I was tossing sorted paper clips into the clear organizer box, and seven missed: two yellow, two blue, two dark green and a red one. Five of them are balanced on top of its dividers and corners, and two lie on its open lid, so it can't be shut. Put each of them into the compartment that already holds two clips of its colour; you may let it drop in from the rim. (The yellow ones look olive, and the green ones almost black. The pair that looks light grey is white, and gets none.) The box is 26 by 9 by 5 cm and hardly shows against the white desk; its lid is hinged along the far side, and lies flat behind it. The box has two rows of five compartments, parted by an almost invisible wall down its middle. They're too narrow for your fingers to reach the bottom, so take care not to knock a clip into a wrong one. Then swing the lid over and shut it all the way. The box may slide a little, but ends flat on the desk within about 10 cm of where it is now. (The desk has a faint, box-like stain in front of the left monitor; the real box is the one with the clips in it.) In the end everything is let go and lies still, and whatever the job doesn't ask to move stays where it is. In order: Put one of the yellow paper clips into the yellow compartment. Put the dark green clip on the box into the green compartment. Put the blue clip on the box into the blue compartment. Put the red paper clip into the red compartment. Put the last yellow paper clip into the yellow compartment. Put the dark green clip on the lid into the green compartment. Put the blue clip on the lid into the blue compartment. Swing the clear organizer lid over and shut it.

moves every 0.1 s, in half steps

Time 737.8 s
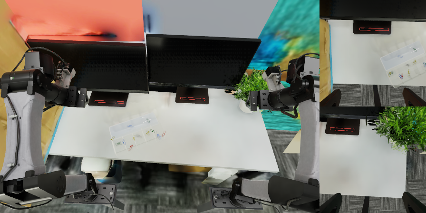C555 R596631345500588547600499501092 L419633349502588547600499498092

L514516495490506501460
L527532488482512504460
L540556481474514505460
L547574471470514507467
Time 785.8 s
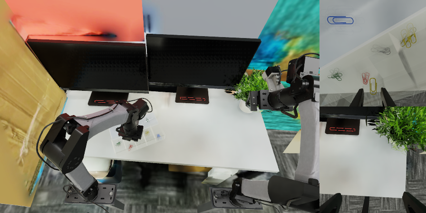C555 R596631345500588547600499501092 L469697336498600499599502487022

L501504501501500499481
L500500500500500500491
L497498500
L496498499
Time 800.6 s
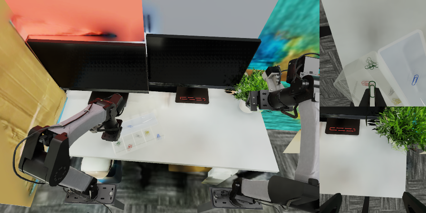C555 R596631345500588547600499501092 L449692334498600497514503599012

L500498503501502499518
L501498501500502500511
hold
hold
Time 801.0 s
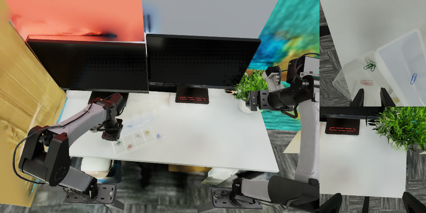C555 R596631345500588547600499501092 L449691335498600498514502599026

hold
L510500519
L520496539
L531500561
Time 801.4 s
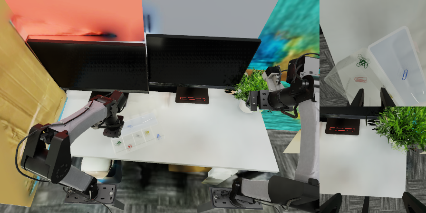C555 R596631345500588547600499501092 L451689340499600501514499599026

L536510563493500501500
L537516562491500503500
L537524559491500503500
L534528553490498504500
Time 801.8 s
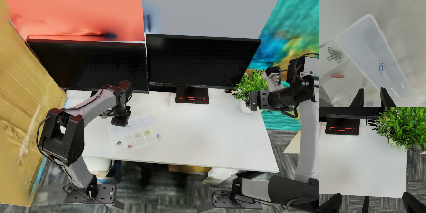C555 R596631345500588547600499501092 L458690354500600503516497599026

L529534542487498504500
L518532522487496504500
L507540499487496504500
L500548483487496504500
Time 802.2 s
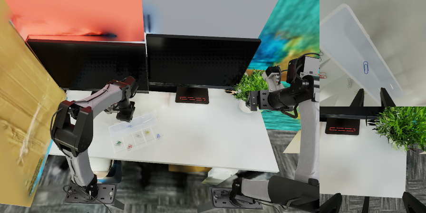C555 R596631345500588547600499501092 L461692360500600503516497599026

L499554482487496504500
L499558482489498505500
L499560479489498505500
L499554479490498504500
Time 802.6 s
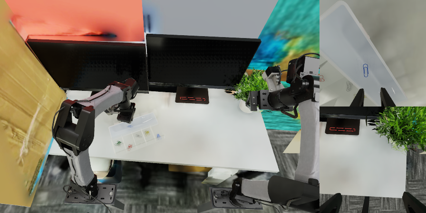C555 R596631345500588547600499501092 L461695360500600502516498599026

L498550480490496504500
L496552482490496504500
L496554482490496504500
L495558480489496505500
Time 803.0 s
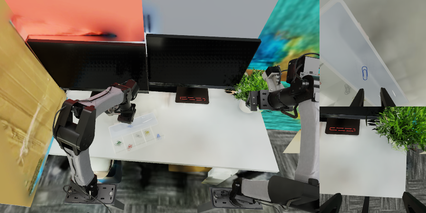C555 R596631345500588547600499501092 L461697361500600503516497599026

L496552479489496505500
L495544480489496505500
L495540477490498504500
L495538477489498505500
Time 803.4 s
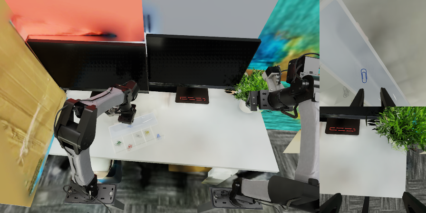C555 R596631345500588547600499501092 L461699361500600503516497599026

L495538477489498505500
L495536477489498505500
L495532480490498504500
L496520487494498503500
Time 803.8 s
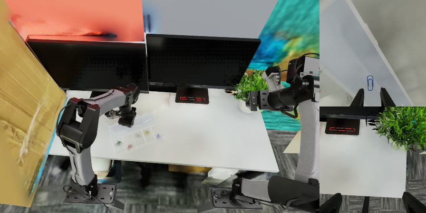C555 R596631345500588547600499501092 L461703358498600498515502599026

L499506496
hold
hold
hold
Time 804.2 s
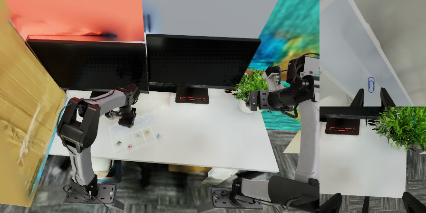C555 R596631345500588547600499501092 L461703358498600498515502599026

hold
L496506499499498501500
L496510499
L496512499
L496514499
L496514501
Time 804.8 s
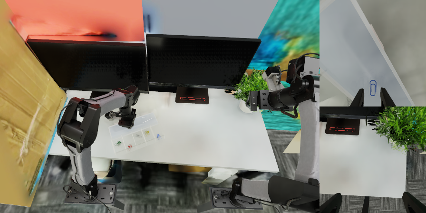C555 R596631345500588547600499501092 L461705357498600498514503599026

L497510503
L497508503
L497504503
L497504503
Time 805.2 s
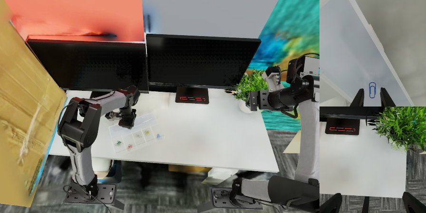C555 R596631345500588547600499501092 L461705358498600498514502599026

L497504500
L497504500
L497502500
L497502500
L497502500
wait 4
L497500500500500500482
L497500500500500500482
L499500499499500501491
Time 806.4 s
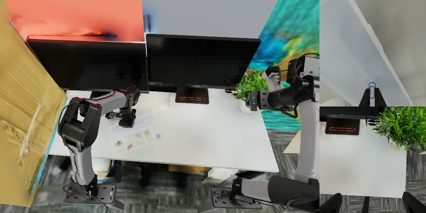C555 R596631345500588547600499501092 L461706358498600498514502599009

hold
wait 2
L499484499
L499468499
L499432499500516500500
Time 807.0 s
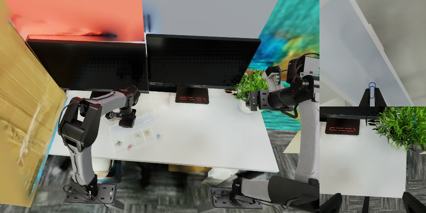C555 R596631345500588547600499501092 L461705357498600497514503599009

L500398500500532500500
L526394492501544499500
L551400481504550499500
L559418471503546500500
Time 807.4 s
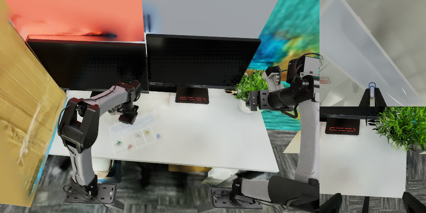C555 R596631345500588547600499501092 L465696357497600496531504595009

L571438465501544499500
L571450467504542499500
L571458470504540499500
L578462472504540496500
